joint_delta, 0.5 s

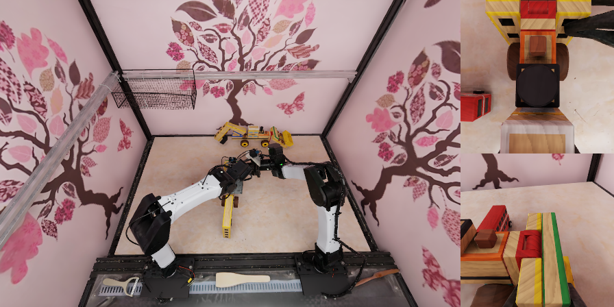R joints 19 122 71 20 -60 -28, 422 -9 116, 13 96 -26, 99 -13 0, 31. L joints -48 95 76 -46 -19 -37, 299 49 147, 50 -6 -87, -12 -99 0, 31. Camera -123 63 887, 63 -1 -77, -2 -100 0

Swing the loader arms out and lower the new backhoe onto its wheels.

R496520520539523422487 L515509535539492512487
